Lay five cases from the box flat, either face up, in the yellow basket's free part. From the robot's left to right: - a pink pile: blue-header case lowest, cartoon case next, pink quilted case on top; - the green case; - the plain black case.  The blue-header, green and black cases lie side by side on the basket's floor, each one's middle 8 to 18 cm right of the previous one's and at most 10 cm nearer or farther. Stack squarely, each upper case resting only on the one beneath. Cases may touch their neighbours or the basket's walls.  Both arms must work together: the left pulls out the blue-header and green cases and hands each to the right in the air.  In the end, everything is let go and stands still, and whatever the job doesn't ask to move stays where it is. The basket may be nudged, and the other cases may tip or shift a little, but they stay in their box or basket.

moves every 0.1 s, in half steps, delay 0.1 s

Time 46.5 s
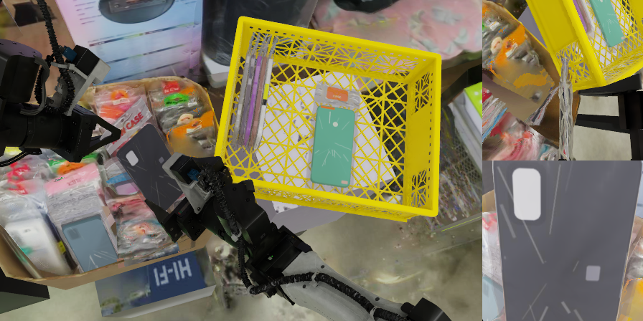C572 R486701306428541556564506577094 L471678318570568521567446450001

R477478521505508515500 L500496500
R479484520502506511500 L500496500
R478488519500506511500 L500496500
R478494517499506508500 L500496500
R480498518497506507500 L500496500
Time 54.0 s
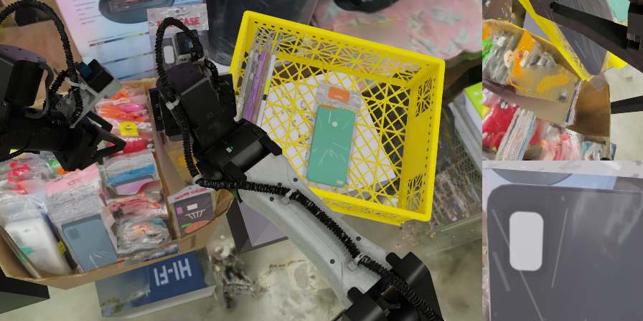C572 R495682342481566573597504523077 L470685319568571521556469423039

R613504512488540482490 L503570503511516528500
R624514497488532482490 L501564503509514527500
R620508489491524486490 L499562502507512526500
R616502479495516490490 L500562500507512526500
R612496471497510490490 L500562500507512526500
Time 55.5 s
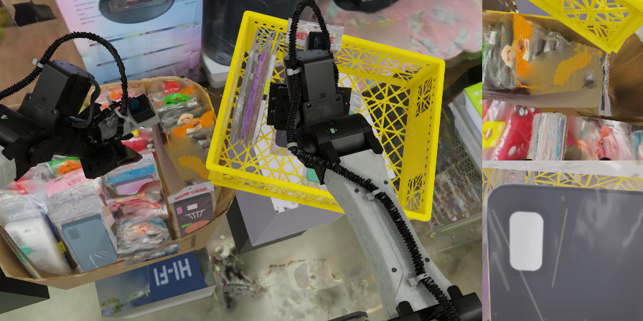C572 R545688339511578561599493491077 L474701320557580518538494408039

R563490488504494495490 L495566496501508524500
R575496484504494495490 L495578496501508526500
R563492488507496494490 L492570493497506525500
R556492488505494493490 L490566492495504524500
R559494491504492495490 L488562491496504522500
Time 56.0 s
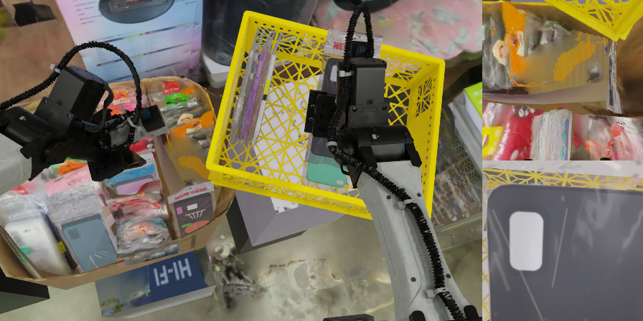C572 R560690337514580558599491488077 L475708320553583516533498406039

R573500488502494494490 L491564490494504521500
R560496489504494495490 L491556490495502519500
R547512490497492492490 L488562487492500520500
R542528493488492493490 L486564486489500522500
R546542492481492493490 L486570486489500522500
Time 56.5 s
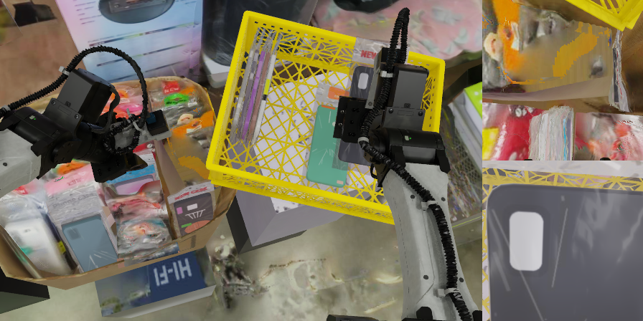C572 R572692335515582555599490487077 L476713321551585514531498405039

R548568493471496493490 L485576483487500523500
R539578494464496493490 L485574483487500523500
R527566496468494494490 L486568482487500523500
R530558495472496494490 L485556483490500520500
R533550492477496493490 L487542484493500519500
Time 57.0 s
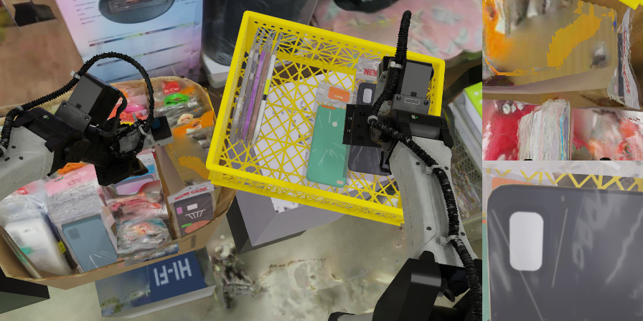C572 R579707334516591538599487489077 L475720320547588510531494405039

R533546493481498493490 L486534486493500517500
R524534492486496492490 L486532486494500515500
R522526493490496494490 L486532486494500515500
R523520496492496493490 L486532486494500515500
R524522499494498493490 L486532486493500517500
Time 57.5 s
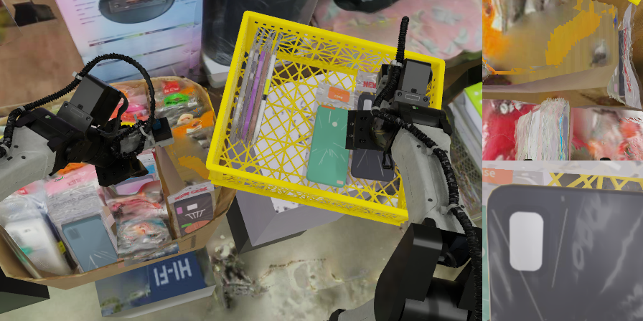C572 R582715333516594529599487490077 L475721320547588509531494405039

R522520500494496493490 L486532486493500517500
R521518502496496494490 L488530487494500515500
R520514504498496493490 L488524487495500513500
R520514504498496493490 L488522487495500513500
R519516505498496493490 L488522487495500513500
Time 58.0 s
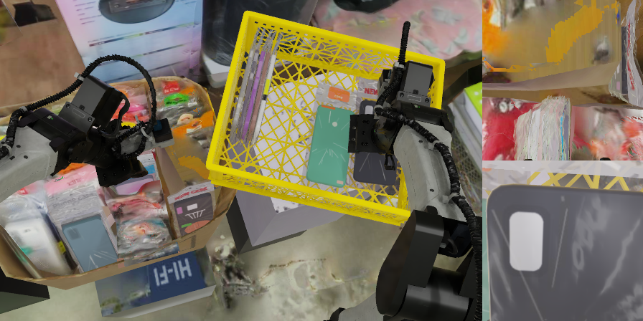C572 R584719332516596525599486491077 L475722320545589509531494405039

R517514505498496493490 L489522485495500513500
R516510504498496493490 L489522485495500513500
R514502503500496494490 L489522485493500512500
R514500503500498494490 L489522485493500512500
R514500503500498494490 L488522487493500512500
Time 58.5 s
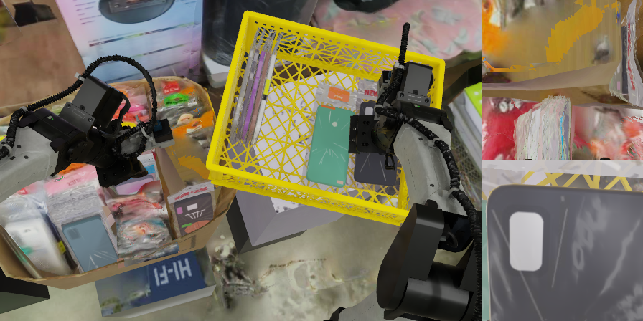C572 R585721333516596524599486491077 L475722320545589509531494405039

R514500503500498494490 L488522487493500512500
R514500503500498494490 L488522487493500512500
R512500502500498494490 L488522487493500512500
R511500504500498494490 L488522487493500512500
R509498504 L490518487494500510500
R507500503 L493510491497500507500
R507498503 L498502495
R507498503
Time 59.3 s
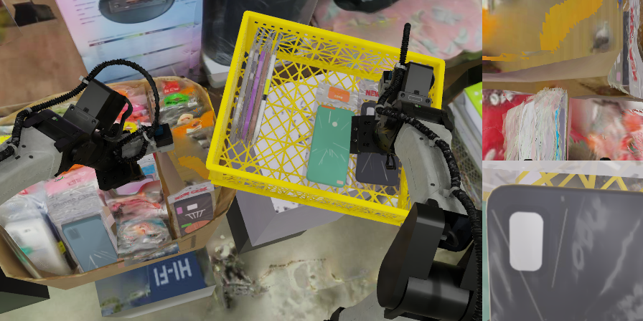C572 R585721333516596524599485491077 L474725318541591507531493405039

R506498502
R506498502
R506498502
R506498502
R506498502
R506498502
R504498501
hold
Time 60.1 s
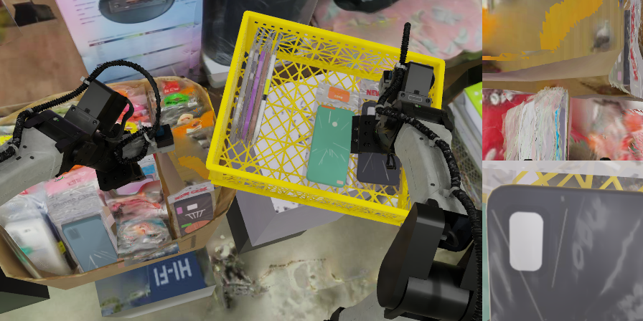C572 R586721333518596524598484492077 L474725318541591507531494405039

hold
hold
R502504501 L500504500500500500482
R504508500500502500490 L498510499497500501482
R504512500500504500490 L499514497497500503490
R505516498500506500490 L497520497
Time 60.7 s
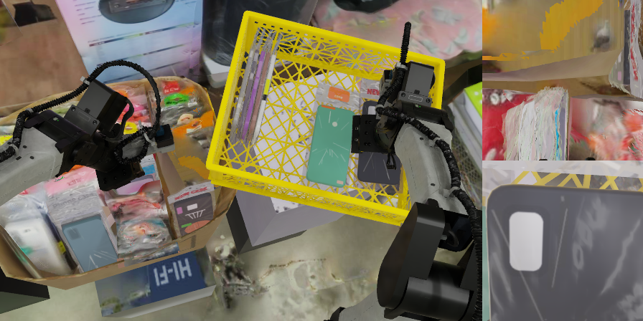C572 R586721333518595525598484491077 L474725318541591507531494405022

R504520495500506500490 L497524497494500504500
R503520493499506502490 L497522497495500502500
R502524488497508501490 L496524494494500504500
R499530485495508502490 L497522497
R498532482495508502490 L497520497495500502500
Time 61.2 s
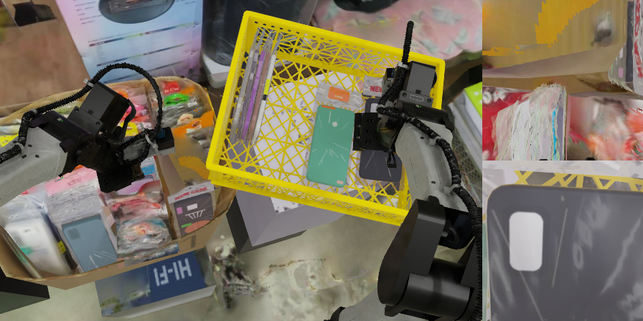C572 R588721335519595526598483490077 L473728318539592505531492405022

R498532484495508502490 L496522494495500502500
R498532484497508503490 L496524494494500504500
R497528486497508503490 L496522494495500502500
R498524484497506503490 L496526494494500504500
R497520486497506503490 L496526494494500504500
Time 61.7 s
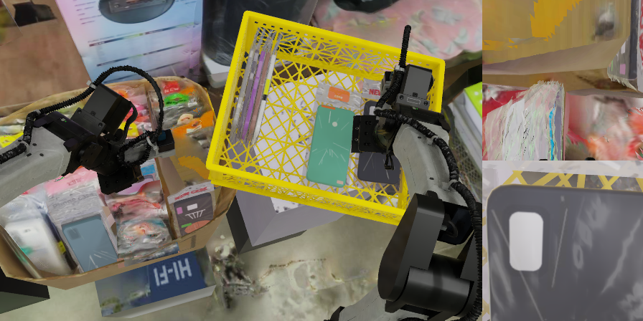C572 R588724335520595526598482489077 L473731317538593503531491405022

R496518483497506503490 L496524494494500504500
R496518483497506503490 L496522494495500502500
R496518483494506504490 L496522494495500502500
R496518483494506504490 L496522494495500502500
R496516483494506504490 L498520495
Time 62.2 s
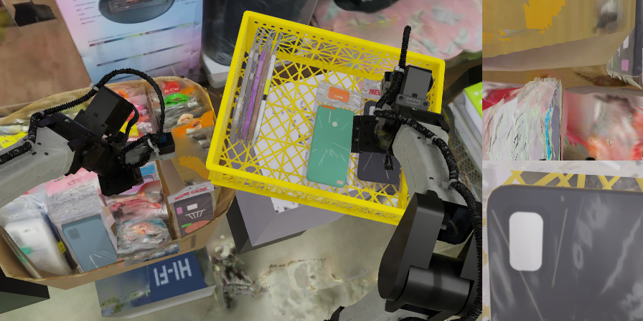C572 R588725335520595526598482489077 L472734316536593501531489406022

R496514483497506503490 L497516497
R496514483497506503490 L499512497
R496514483497506503490 L499510497
R496514483497506503490 L499510497
R496514483497506503490 L499510497
R496514483497506503490 L499510497
R497510486497504503490 L499510497
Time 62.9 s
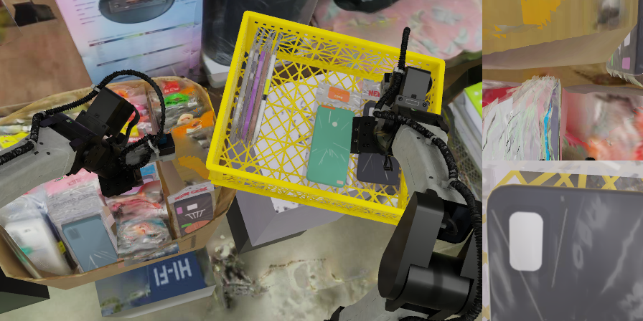C572 R588726334520595525598483489077 L472735316536593500531488406022

R498504493 L499510497
L498506499
hold
hold
hold
R499500497499502502514 L499502502501502498486
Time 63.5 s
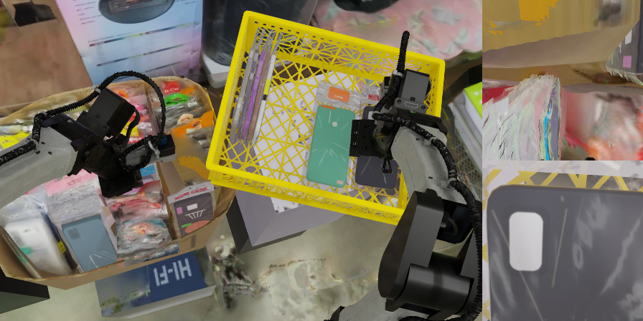C572 R588727333519595524598483487077 L472736316535594499531488406022

R498500499499500502509 L499502504503504497486
R498500499499500502505 L498502506504506495486
L498502506507508494494
R496478499 L499502504505506493500
R496456499502500501500 L499502502505506493500
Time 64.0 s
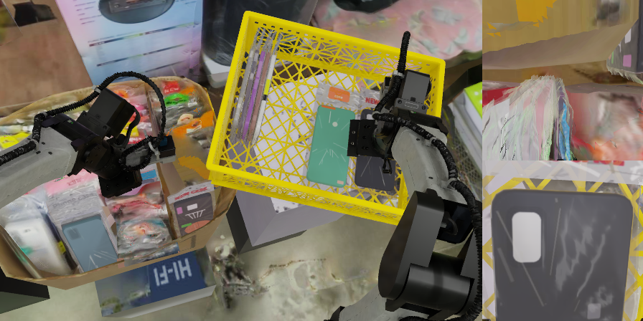C572 R588727333519595524598484487085 L472736316535594499529488405002

R491426496507500498500 L499492502504504495500
R488396498511500498500 L501480503504504495500
R485374501519498496500 L500470504502504494499
R489396502516498498500 L500470504502504494500
R464396494517492500510 L501436509505504493500
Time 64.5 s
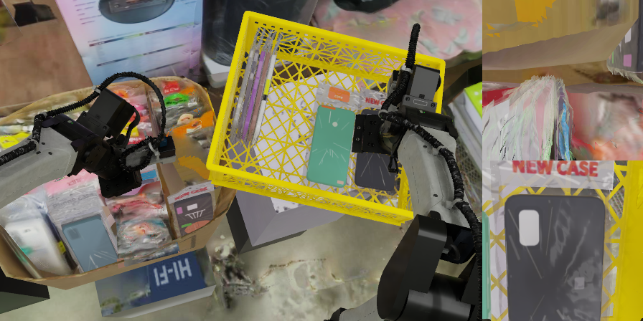C572 R588716332520594529597484485085 L472736316535594500529489405001

R440390489520486504510 L499402513505504493500
R415398493525476508506 L498378516505502493500
R405412497527470513500 L497362518506500490500
R409444497519472516500 L493374512506500490500
R408472494514468518500 L487378506504500489500
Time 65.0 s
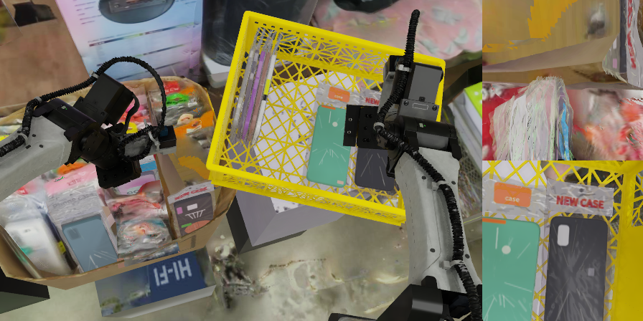C572 R578699332517588544599486491094 L473725318536593499527489404001

R405478495514466518500 L483378504504500489500
R404470499519466518500 L483374504505500487500
R403456507526464516500 L482366502507500483500
R402450514528464517500 L481362499507500481500
R403452512528464517500 L480364496505498481500
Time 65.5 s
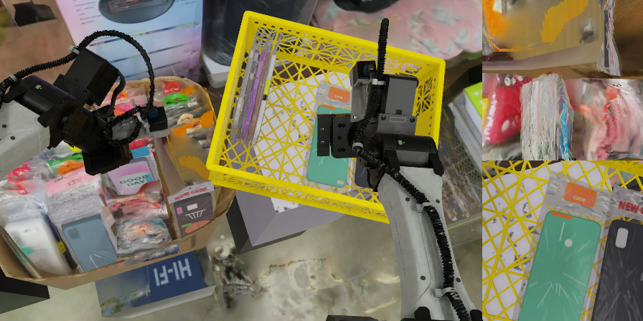C572 R563697330501587550600495507094 L470709319538593500527489404001

R399452512530462518500 L482364497502492479500
R393452510531458519500 L486366497495486479500
R402452509530462518500 L490380494493484480500
R401448506531462519500 L493400491486478480500
R398446503531460519500 L494422487479474481500
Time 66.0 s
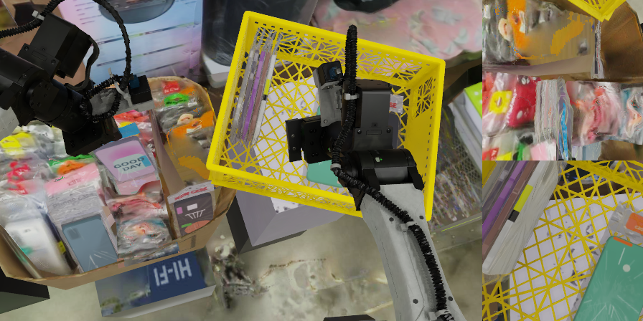C572 R547694330483580558597503524094 L468691322545589503532487406001

R401446500531462519500 L497436486477474482500
R402446488532462517500 L501440492477472482500
R404446476534464518500 L502448494474472484500
R400446465534464518500 L503454497472470483500
R402444460535466520500 L503458497472470485500
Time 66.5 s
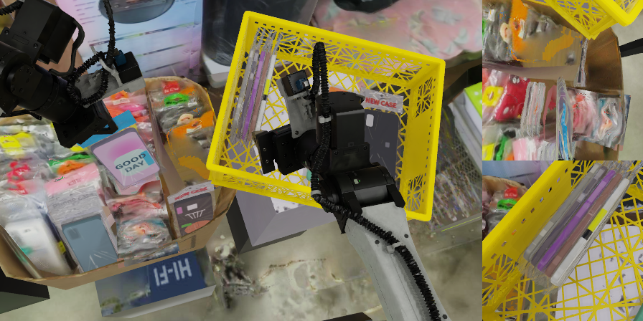C572 R531691327466571561590506542094 L468682321550587501543475413001

R403444456535468520500 L503456497472470485500
R407446453533470521500 L503454497474470484500
R429448468527478519500 L501462496480476486500
R432446469527480519500 L501462496478476485500
R430448464529480520500 L503458499478476485500
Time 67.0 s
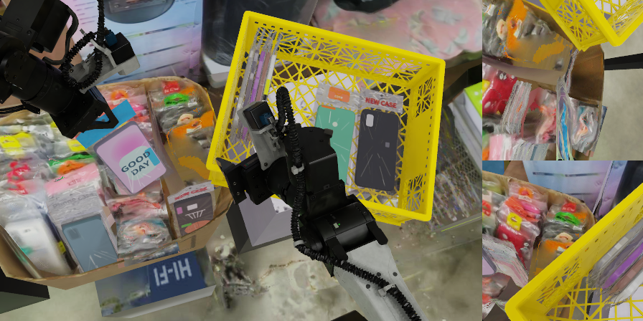C572 R517688317451561563581506558094 L469678322554584498555463425001

R418450451531476519500 L504452501476472484500
R438450467528482517500 L503460499480478486500
R440446472528486517500 L501462496480478486500
R440448472528486517500 L501462496478478485500
R433450463528484517500 L503460499480476486500
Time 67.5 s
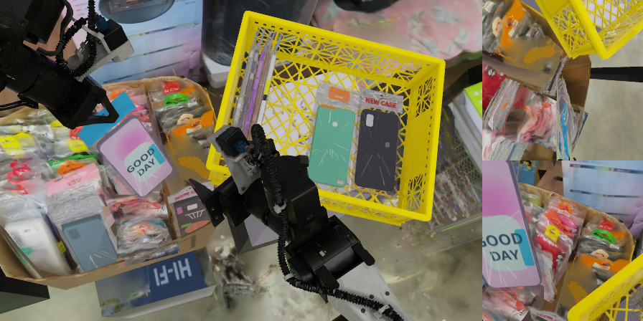C572 R505686309440552561573505568094 L470674323557582497562454436001

R441450469527486519500 L502462501482478486500
R461450485523492518500 L501468498485484488500
R465454495521496517500 L501474498489488489500
R466456500520496514500 L498478499491492490500
R462462498518494514500 L498478499495494492500
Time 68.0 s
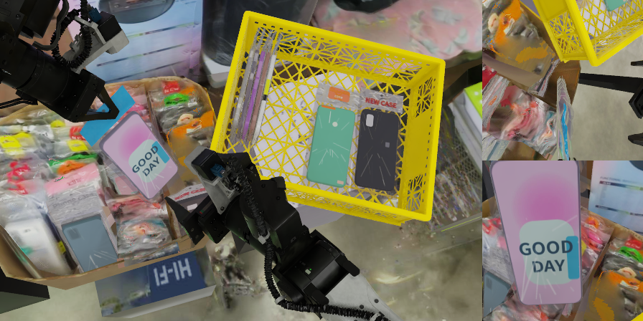C572 R496685303433544559567503574094 L470671323560580496566448446001

R466472500515494512500 L498478499495496490500
R470478499513496510500 L498478499497496490500
R471478497513496510500 L498478499497496490500
R469476497513494510500 L498480499497496490500
R470476499513494511500 L498480499497496490500
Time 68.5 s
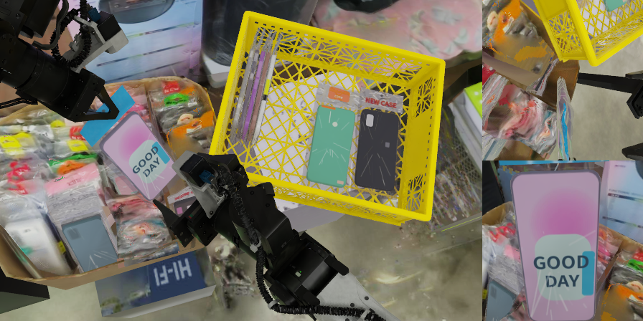C572 R492684302430541559565502576094 L470671323560580496566447447001

R474476501511496511500 L498480499497498490500
R481474499512496509500 L498480499499498491500
R486472499510498508500 L498480499499498491500
R487472499510498508500 L498480499499496491500
R487474499508498507500 L498480499499496491500
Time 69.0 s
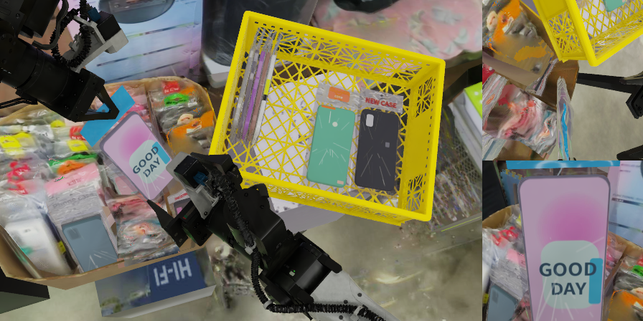C572 R490685302429539559564501577094 L470671323560580496566447447001

R487474499508496507500 L498480499498496493500
R487474499508496507500 L497480497497498492500
R487474499508496507500 L497480497497498492500
R487474499508498507500 L498480499499498491500
R487474499508498507500 L498480499499498491500
R487476499508498507500 L497480501499498491500
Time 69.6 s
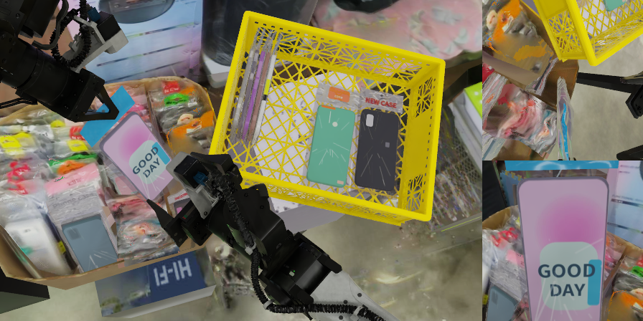C572 R489684302429538559564501577094 L470671323560580495566447447001

R490478498508498507500 L498480499499498491500
R490480498506498507500 L498480499499498491500
R492482499506498507500 L498480499499498491500
R492484499505498504500 L498480499499498491500
R492484499505498504500 L497480501499498491500
